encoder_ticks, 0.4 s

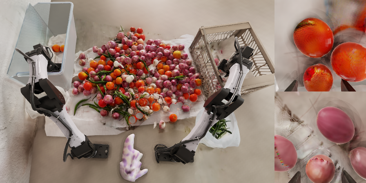R joints -32 153 145 -55 1 -2, 523 -562 50, 39 -26 -88, -51 -86 3, 54. L joints 30 138 121 -72 1 -62, 416 462 42, 4 1 -100, 100 2 4, 56. Camera 53 -13 837, 34 0 -94, 4 -100 1
1685,3786,3696,1426,2059,2022,54,2384,3619,3428,1234,2063,1344,56

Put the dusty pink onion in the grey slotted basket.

1686,3779,3711,1399,2060,2062,62,2374,3575,3457,1219,2053,1320,67
